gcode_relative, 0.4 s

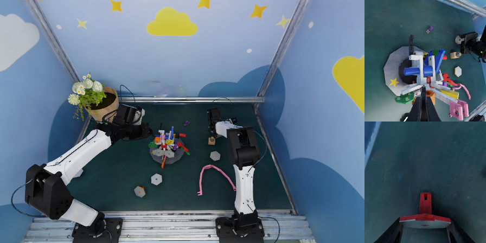R 530 -292 32, 55 -34 -76, -82 -36 -44, 54. L 366 97 216, 48 -48 -73, -12 -87 49, 7. Camera -122 -54 889, 63 0 -77, 0 -100 0

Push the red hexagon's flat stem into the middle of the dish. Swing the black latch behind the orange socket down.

T1 G91 G1 X0.5 Y0.6 Z12.5 A0.0 B0.0 C0.0 S12.4
T2 G91 G1 X0.0 Y0.0 Z0.0 A0.1 B-0.1 C-0.1 S0.0
